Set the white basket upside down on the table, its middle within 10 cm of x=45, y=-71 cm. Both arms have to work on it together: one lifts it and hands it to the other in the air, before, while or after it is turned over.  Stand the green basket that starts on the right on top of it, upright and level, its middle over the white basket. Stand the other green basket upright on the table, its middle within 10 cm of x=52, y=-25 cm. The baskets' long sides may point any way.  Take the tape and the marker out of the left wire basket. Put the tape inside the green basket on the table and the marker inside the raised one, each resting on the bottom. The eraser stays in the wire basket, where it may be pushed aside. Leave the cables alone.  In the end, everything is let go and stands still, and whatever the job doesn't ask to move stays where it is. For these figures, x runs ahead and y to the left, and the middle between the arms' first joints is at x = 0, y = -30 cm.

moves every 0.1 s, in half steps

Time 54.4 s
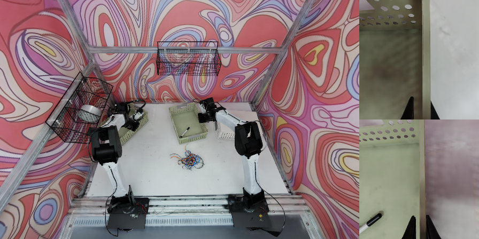C550 R540704422475584548595512529013 L430706409515589543584511448012

R500508498498500500487 L500498500500502500488
R500508498498500500487 L500498500500502500488
R500508498498498500494 L500498500500502500495
R500508498498498500495 L500498500500500500495
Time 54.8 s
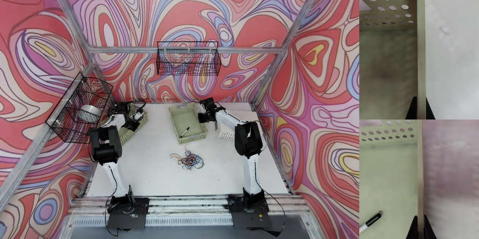C550 R540704422475584548595512529006 L430707409515589543584511448005

R500508498498498500495
R500508498
R500506498
R500506498
R500506498
R500506498
R500506498
R498506498
R498506498
R498506498
R498506498
R498506498
R500506498
R500506498
R500472498 L520470499
R498438498 L540442500
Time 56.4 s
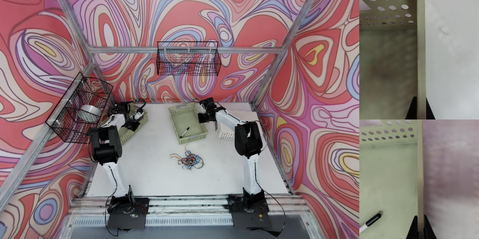C550 R540704421475585547595512530006 L431706408516589542584510447005

R504386497 L593438500
R508336501 L634438504
R533302507509502503495 L659446506509494503496
R557294505511504504495 L660450512510490502496
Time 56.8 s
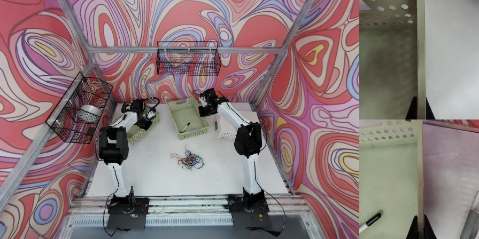C550 R540685422474586545594512532006 L455703406518591536581507442005

R612344493507508503495 L648452518514484502495
R651390483502512500495 L641452525515480504496
R674438473500514498495 L640462527513478504496
R674438471508512499495 L644478526511478504496
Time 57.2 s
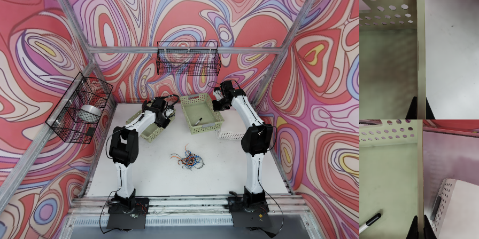C550 R564679421479589541596513523006 L484696408518589541582509443005

R664426473516510502495 L642498518507480503496
R655412480523506505495 L640506513503480506496
R650412489527506504495 L616514515503480506496
R652420489527506502495 L596520516505480505496
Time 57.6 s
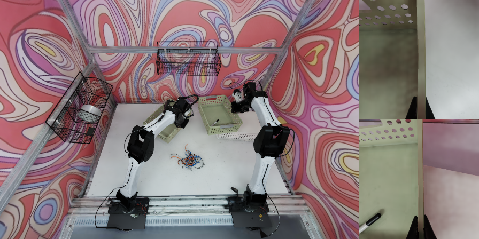C550 R592679418481589541598514515006 L511698408518590541583508445005

R652428487524506500495 L543536514505482505496
R652430487522504499495 L502552516505484507496
R646432488522504499495 L479546519507484507496
R642438492520504499495 L477538524509488507496
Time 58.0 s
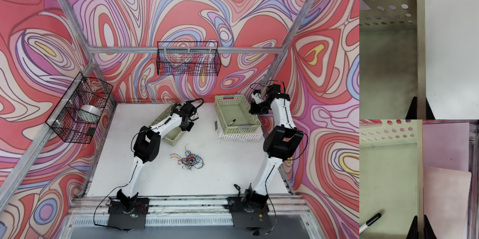C550 R619676415484587546599513509006 L516704406515591539585508447005

R601478499516500500495 L484522527511490504496
R562516498512498500495 L488516524511492504496
R518532499508496501495 L485516523509492505496
R495528509512494500495 L485514521509492505496
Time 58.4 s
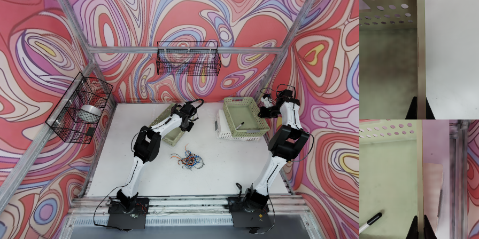C550 R632683413484587547599514507006 L516705407515590541585509448005

R494504513514496498495 L485514521507492505540
R494508503508498497495 L485514519507494505540
R496508501 L488512516505494503532
R498508498 L493516505500496502506
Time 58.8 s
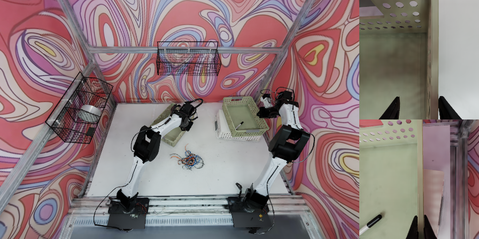C550 R631683415483584552599514509006 L514705410513588545586512451048

R497508494 L496514499
R499508492 L499510494
R499508492498502498540 L501504496
R497508492496502499540 L501502496
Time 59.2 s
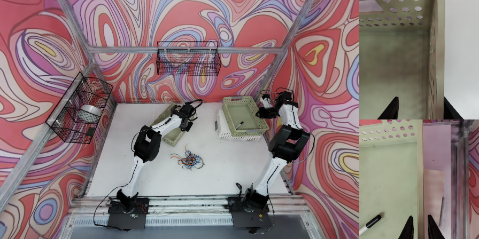C550 R631685414483584551598515510031 L513707410512589545587513452049

R499502494498502498531 L502502498
R505482503503502495506 L502502498
R505480505503502495500
R505482503503502495500
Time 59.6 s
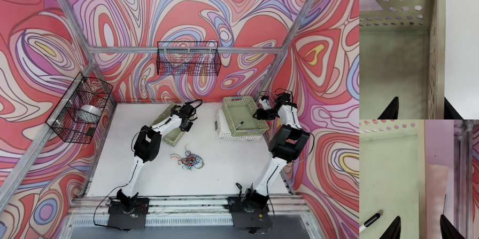C550 R630686414482585550598515509049 L513707410511589544587513452049

R505480503503502495500
R505480503
R505480503
R503484504
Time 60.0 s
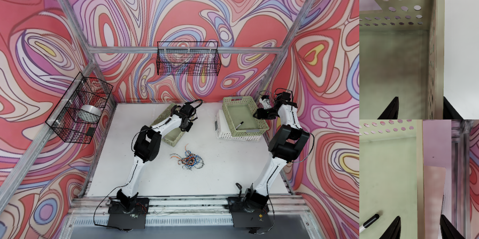C550 R631685414484585550599513509049 L514707410512589544587512452049

R500488500
R500492498
R498494498
R498494498
R498494498
R498494498
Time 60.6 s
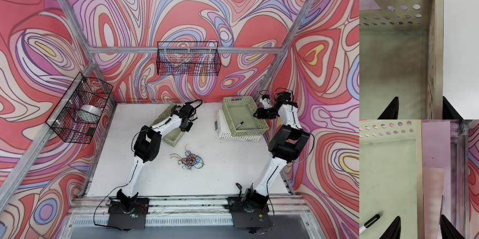C550 R631684414484585551599513509049 L514707409512589544587512452049

R498496498
hold
hold
R500504500
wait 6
R500466500 L506460499502500500510
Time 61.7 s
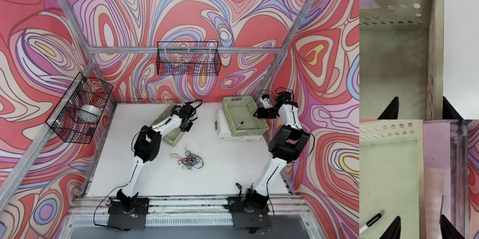C550 R631683414484585551599513509049 L513707409512589544587512452051

R500428500 L514424496502500500510
R489390471505504495500 L498378486502498502517
R478390437505508491500 L476354475503494506512
R464426398498512490500 L420370454500488514509
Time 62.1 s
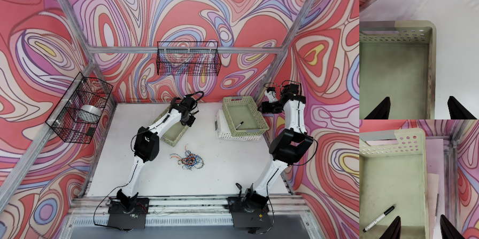C550 R629666410489582556599509507049 L514691411512588546587512453071

R463432390502514486500 L376374442503482520500
R472452413504512487500 L347370437507478521505
R487470439504512487500 L330366447514474522500
R500496476501510494500 L331372453516476522505
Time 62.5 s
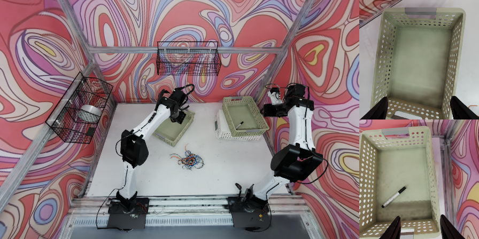C550 R623654395497581559600502503049 L493672403500587549591520464077

R507516495497506496500 L336384450514478524500
R509520507 L340392446512480526500
R509518509 L340394444510480527500
R507518509 L339394442510480527505
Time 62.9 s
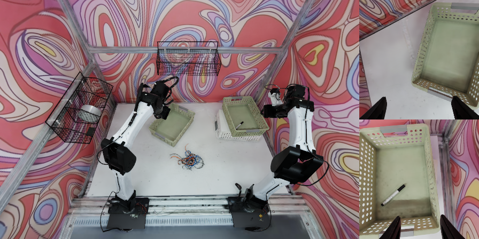C550 R623654394498581559600501502049 L468656398486583553592530477080

R507516509 L339392442510480527505
R507516509 L341386442510480527506
R505512507 L345380441512482526500
R505510505 L341386442512484524500
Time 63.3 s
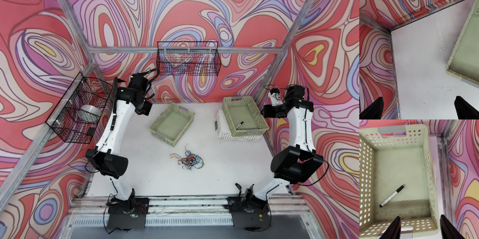C550 R624655394499581559600500501049 L443640393472579555591540490087

R503512504 L339398442510486525500
R502510502 L333420453505490521500
R500506502 L333438465503496518500
L351458479502504512500
